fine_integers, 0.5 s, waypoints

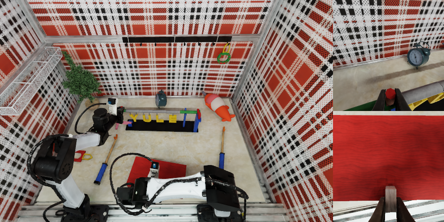R 89 -7 93, 43 -9 -90, -19 -98 1, 14. L 499 194 170, 93 -30 -23, -31 -95 2, 13. Camera -124 -61 882, 65 -1 -76, -1 -100 0
8920,-730,9316,30012,-2787,6849,1414,49896,19372,16957,22860,-3448,18091,1309

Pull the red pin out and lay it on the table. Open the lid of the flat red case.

12519,-1317,15656,30326,-2884,6169,994,49591,20087,20158,23356,-3074,17583,816
